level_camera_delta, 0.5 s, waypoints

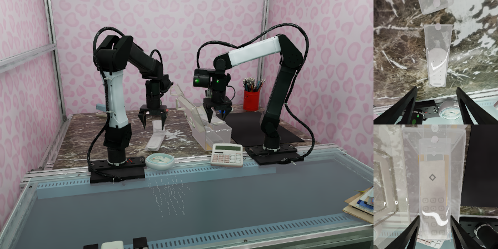R 120 398 1222, -3 98 21, 96 -3 28, 54. L -139 437 1241, -1 100 -1, 100 1 -10, 71. Camera 520, 0 32 95, 100 0 0

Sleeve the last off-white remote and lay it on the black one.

R487525510501500505459 L500500500500500500501
